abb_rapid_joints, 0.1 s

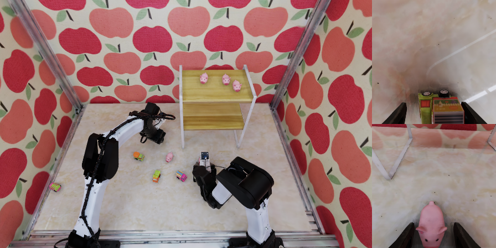R joints 41 113 27 53 35 20, 351 -128 12, 89 2 -45, 2 -100 1, 52. L joints -21 137 113 -47 2 7, 500 104 25, 28 -15 -95, -49 -87 -1, 69. Camera -110 -40 890, 63 -1 -78, -2 -100 0
T_ROB_R: MoveAbsJ [40.8,112.7,27.3,53.0,34.7,19.9], vmax, fine, tool0;
T_ROB_R: g_MoveTo 51.6;
T_ROB_L: MoveAbsJ [-21.1,137.3,112.8,-47.1,1.7,7.4], vmax, fine, tool0;
T_ROB_L: g_MoveTo 69.5;

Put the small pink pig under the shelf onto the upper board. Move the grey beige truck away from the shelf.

T_ROB_R: MoveAbsJ [40.1,113.8,28.5,53.7,32.9,18.5], vmax, fine, tool0;
T_ROB_R: g_MoveTo 47.0;
T_ROB_L: MoveAbsJ [-21.1,138.1,112.9,-46.1,3.0,8.5], vmax, fine, tool0;
T_ROB_L: g_MoveTo 64.1;
